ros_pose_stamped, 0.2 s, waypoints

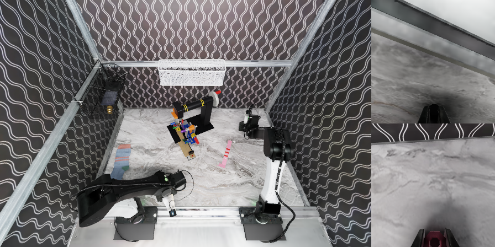R 582 -356 17, 79 -7 -61, -9 -100 0, 22. L 102 167 17, 12 5 -99, -40 92 -1, 10. Camera -125 62 900, 63 0 -78, 0 -100 0
right_pose: {position: {x: 0.5817, y: -0.3560, z: 0.0170}, orientation: {x: 0.895, y: -0.040, z: 0.443, w: 0.021}}
right_gripper: {position: 0.0216}
left_pose: {position: {x: 0.1018, y: 0.1667, z: 0.0170}, orientation: {x: -0.203, y: 0.977, z: 0.010, w: 0.064}}
left_gripper: {position: 0.0099}

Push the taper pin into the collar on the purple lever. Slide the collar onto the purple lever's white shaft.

right_pose: {position: {x: 0.5801, y: -0.3549, z: 0.0168}, orientation: {x: 0.898, y: -0.041, z: 0.438, w: 0.019}}
right_gripper: {position: 0.0000}
left_pose: {position: {x: 0.1016, y: 0.1665, z: 0.0171}, orientation: {x: -0.203, y: 0.977, z: 0.010, w: 0.064}}
left_gripper: {position: 0.0000}
